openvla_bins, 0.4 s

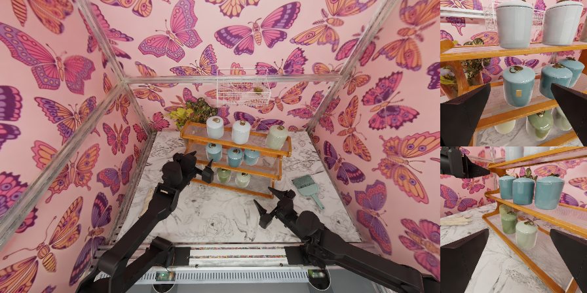R 182 207 637, -61 -51 61, 79 -47 39, 86. L -76 47 662, 49 -56 67, 87 38 -32, 86. Camera 800, -1 -63 -77

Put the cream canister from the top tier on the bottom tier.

133 89 115 121 145 141 255 128 128 128 128 128 128 255
